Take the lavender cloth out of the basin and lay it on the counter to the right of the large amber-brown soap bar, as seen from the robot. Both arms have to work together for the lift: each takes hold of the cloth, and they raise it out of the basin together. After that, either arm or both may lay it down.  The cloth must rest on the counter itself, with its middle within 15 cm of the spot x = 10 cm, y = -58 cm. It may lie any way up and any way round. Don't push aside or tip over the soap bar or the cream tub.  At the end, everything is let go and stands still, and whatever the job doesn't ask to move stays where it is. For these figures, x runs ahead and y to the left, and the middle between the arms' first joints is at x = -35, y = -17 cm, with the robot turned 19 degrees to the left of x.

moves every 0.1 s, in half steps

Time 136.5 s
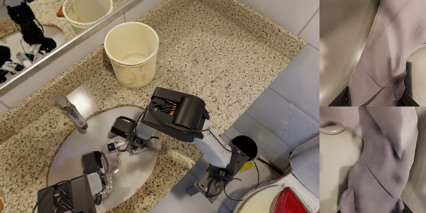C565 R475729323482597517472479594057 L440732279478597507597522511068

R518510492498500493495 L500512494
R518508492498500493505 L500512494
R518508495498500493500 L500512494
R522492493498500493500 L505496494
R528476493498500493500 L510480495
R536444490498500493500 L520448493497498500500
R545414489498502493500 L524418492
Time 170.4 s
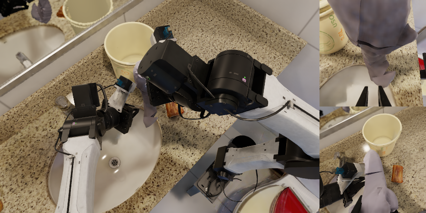C565 R500611328463572559592519534030 L482656328553567552580481442028

R531500525497504500500 L476460476499500499540
R540500531499504501500 L469438466500502500540
R549496539497504503500 L468416455504504501540
R554496544497504503500 L473400443507506501528
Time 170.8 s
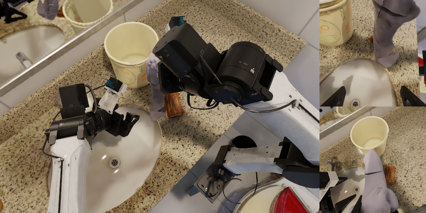C565 R509611335470573561595518525030 L476653324551569551581480446086

R533496530 L489412450508508500512
R526496531500494503500 L496422451507508498505
R526498537499494504500 L499436450504508498500
R532496542499498504500 L495444452503508497500
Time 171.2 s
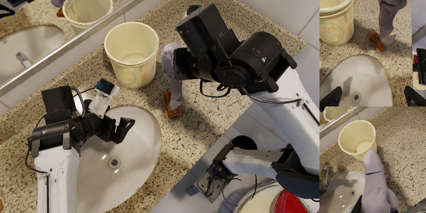C565 R518612343475574562597518517030 L473646318552569551581480445094

R532494548499498504500 L494442456504506498500
R528494552499496504500 L498440460507506498500
R520492553500494506500 L504444466507506498500
R520486561505496507500 L507452474507508498500
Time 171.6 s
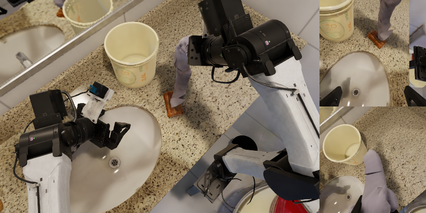C565 R527614351481577560598518509030 L471642313552569551581480445094

R516482566506496508500 L510458483507506498500
R513478563506496508500 L509464487507506498500
R510480572507498507500 L511466488507506498500
R508482577507500507500 L509466490507506498500
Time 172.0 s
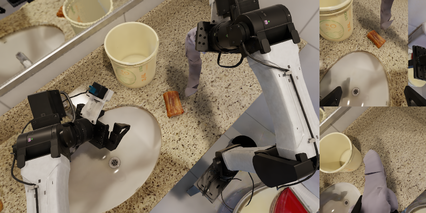C565 R533614361484578560598518503030 L471642313552569550581479445094

R505482572507500507500 L509466490507506498500
R504482579507502507500 L508468491507504498500
R503484583507504507500 L505476494506502500500
R499484578507504507500 L503488497
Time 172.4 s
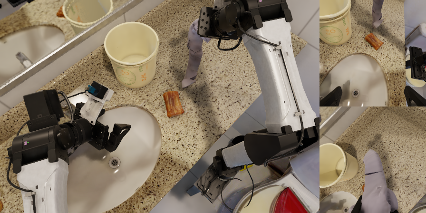C565 R536615373488579560598518496030 L472637312553567552579481442094

R498486582507506507500
R497488587507508507500 L499506501
R497486581507508507500 L499506501
R498488579506510505500 L499506501
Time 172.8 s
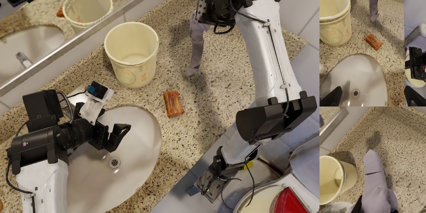C565 R537616386490580560598518492030 L472637311554567552579481442094

R499488572506510505500 L499506501
R500488565506510505500 L499506501
R502492540504508504500 L499506501
R501494531503506503500 L499506501
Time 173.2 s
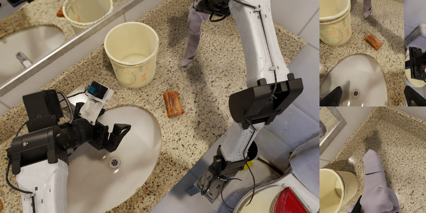C565 R537616395493579561597519487030 L472637311554567552579481442094

R501494528503506503500 L499506501
R500492533503506503500 L499506501
R500496530 L499506501
R501498523 L499506501
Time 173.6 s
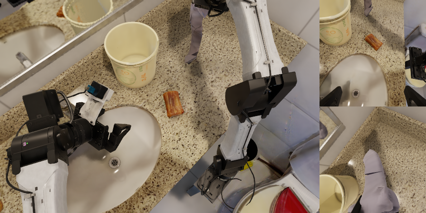C565 R537616400494579562597519485030 L472637311554567552579481442094

R501498520500504503500 L499506501
R501498517 L499504501
R500496521500504503500 L499504501
R499498518 L499506501
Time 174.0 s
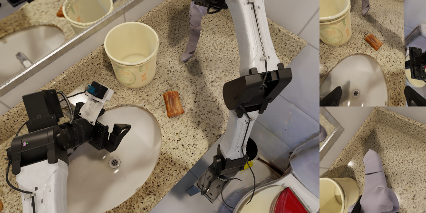C565 R537616402495579561597519483030 L472637311554567552579481442094

R501498514 L499504501
R500500506 L499504501
L499504501
R499496501 L499504501
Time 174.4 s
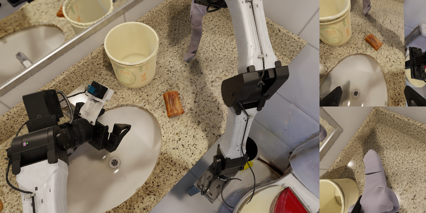C565 R537617403496579561597519482030 L472637311554567552579481442094

R499494504 L499504501
R499494504 L499504501
R499496504
hold
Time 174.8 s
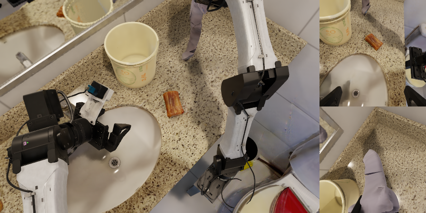C565 R538616403496579561596519482030 L472637312554567552579481442094

hold
R496500502
R496500502
R496500502
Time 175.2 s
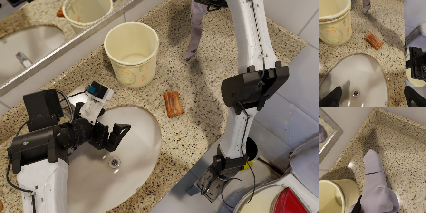C565 R538616403496579561596519482030 L472637312553567552579481442094

R496500502
hold
hold
hold
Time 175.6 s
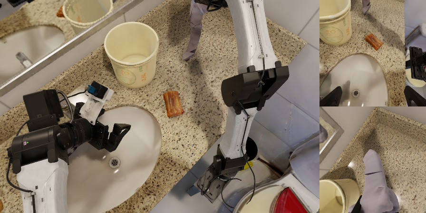C565 R537616403495579561596520482030 L472637312553567552579481442094

hold
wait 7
R506516500
R511532499500500503500
R525550493500500506500
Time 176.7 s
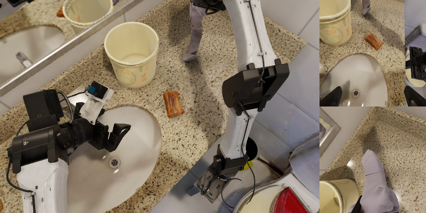C565 R538623405495581559596520481030 L472637312553567552579481442094

R536540487506500511500
R556518483512500519500
R564498486518496525500
R552486490517494523500
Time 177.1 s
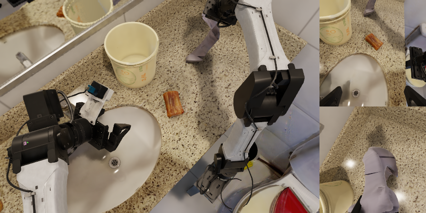C565 R550632403492580559593528475030 L472637312553567552579481442094

R549488488515490525500
R547494486514488526500
R542500481511486526500
R549506479513488525500
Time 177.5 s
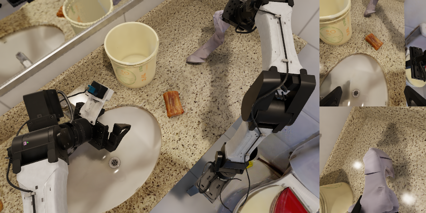C565 R562635402483577562588540475030 L472637312553567552579481442094

R546510479513488525500
R536512478512486522500
R535516483514486521500
R533522484515486519500
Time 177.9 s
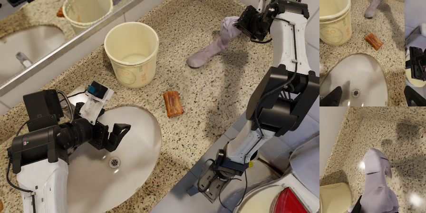C565 R572642400475573564583551475030 L472637312553567552579481442094

R526524486514486518500
R529532486512486519500
R529538489512486519500
R525546490509486519500
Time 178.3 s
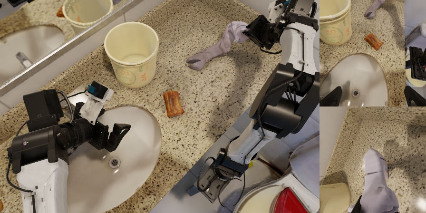C565 R581648398469567567578558478030 L472637312553567552579481442094

R527562492507488520500
R527566492508488521500
R522560490508488521500
R522562490508488521500
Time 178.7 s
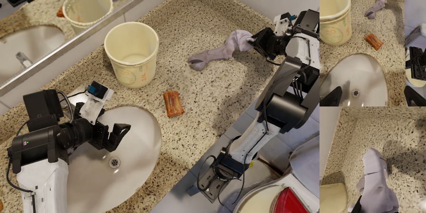C565 R588659397463564568572565478030 L472637312553567552579481442094

R519564491508488524500
R514562491508488524500
R509572487506490527500
R502578486503490527500
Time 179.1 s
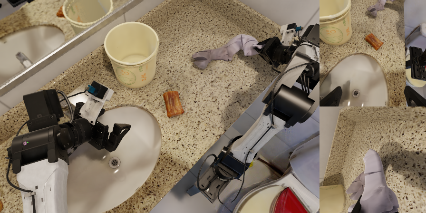C565 R597667397458556572567572482030 L472637312553567552579481442094

R489576485501490525500
R477576484497488527500
R465578482494488527500
R459574479490486529500
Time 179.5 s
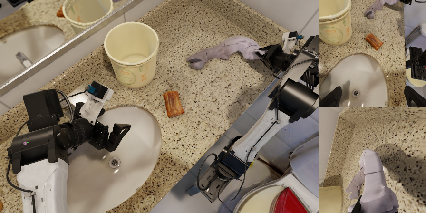C565 R600676397455551573562577484030 L472637312553567552579481442094

R462558479493488526500
R467532483497490521500
R471520484499492518500
R474518484499492518500
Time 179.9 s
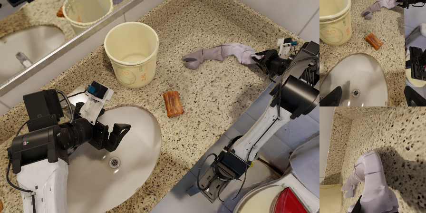C565 R599681397451550572559580484030 L472637312553567552579481442094

R475524483498492520500
R476528481497492521500
R476526481498492520500
R476518481499492518500
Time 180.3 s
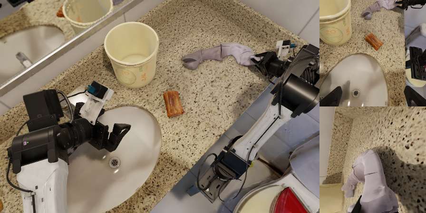C565 R599683397449547572556582486030 L472637312553567552579481442094

R475516483497494516500
R475514483495494514500
R475514483495494512500
R476516481494494513500
R476514481494494513500
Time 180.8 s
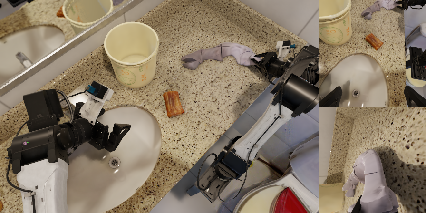C565 R599683397448546572555583487030 L472637312553567552579481442094

R478514483495496512500
R479514484493496510500
R482512487495498509500
R487510491495498506500
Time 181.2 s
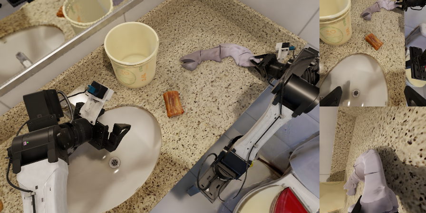C565 R597684396446544572552585488030 L472637312553567552579481442094

R490510493493498505500
R493508496494500503500
R494508497
R497508497
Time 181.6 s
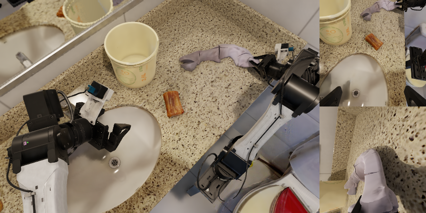C565 R597684395444543571551585488030 L472637312553567552579481442094

R499508499
R499506499
R499506499
R499506499
R499506499
R499506499
R499504499
R499504499
R499504499
R500504500
R500504500
hold
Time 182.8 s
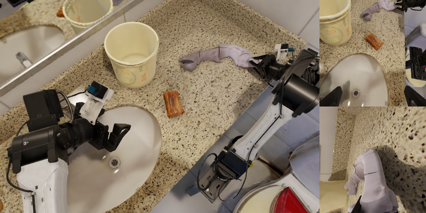C565 R596684395444544571550585487030 L472637312553567552579481442094

R500504500499500499537
R500504500499500499537
R504496504503500497521
R520476513511502491500
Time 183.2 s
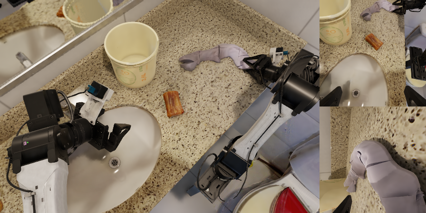C565 R593688393442545567547586482065 L472637312553567552579481442094

R522478512511502491500
R522478512511502491500
R526474504511502491500
R528468496509500490500
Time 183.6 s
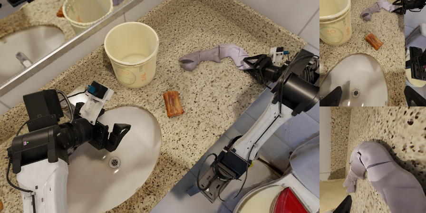C565 R594688393443546568548586483065 L472637312553567552579481442094

R536458481510500492500
R538450470508500494500
R539432460508498497500
R536414454508496500500
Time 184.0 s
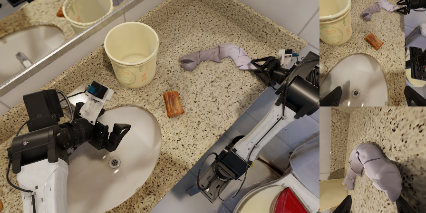C565 R601685389445547569549585481065 L472637312553567552579481442094

R522394458508494488500
R505382459508494480500
R487386467504494471500
R482398475501494466500
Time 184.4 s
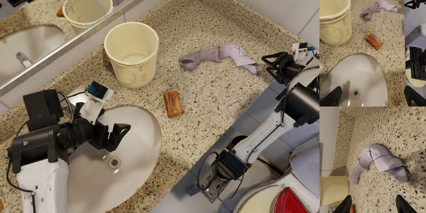C565 R605671383450551570558580483065 L472637312553567552579481442094

R482422484499496469500
R481440488499496472500
R485460492498496482500
R493472493499498489500
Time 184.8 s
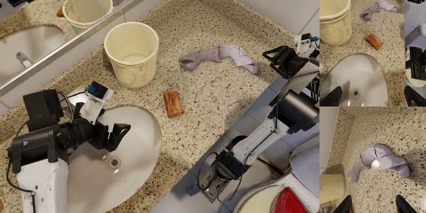C565 R603664382456559568567572482065 L472637312553567552579481442094

R496480496501498493500
R496480499504498496500
R496476502506498497500
R494476500506498497500
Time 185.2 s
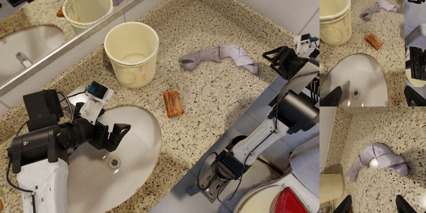C565 R603664381456560567568571481065 L472637312553567552579481442094

R496476502506498497500
R496478502506498497500
R497486503
R497494503
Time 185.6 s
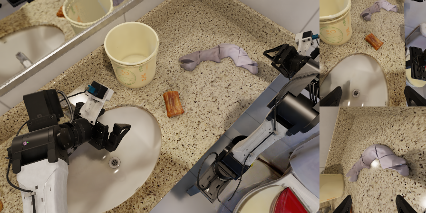C565 R602661381457560568570570483065 L472637312553567552579481442094

hold
hold
hold
hold
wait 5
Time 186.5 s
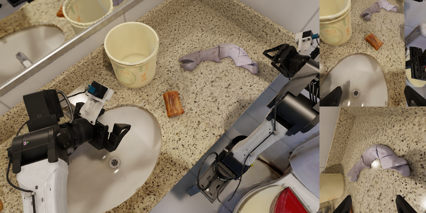C565 R602661381457559568570570483065 L472637312553567552579481442094

hold
hold
hold
hold
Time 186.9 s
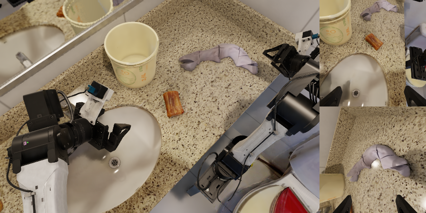C565 R602661381457559568569570483065 L472637312553567552579481442094

done
